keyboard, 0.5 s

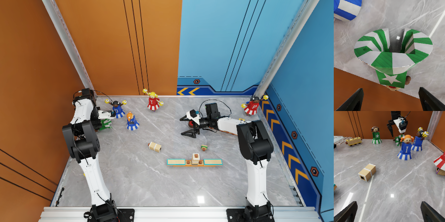R 88 785 547, -97 26 -2, -2 -1 100, 93. L -410 813 595, -15 97 19, 25 23 -94, 79. Camera 883, 0 77 64, 100 0 0

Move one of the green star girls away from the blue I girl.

L> a2 f14 w1
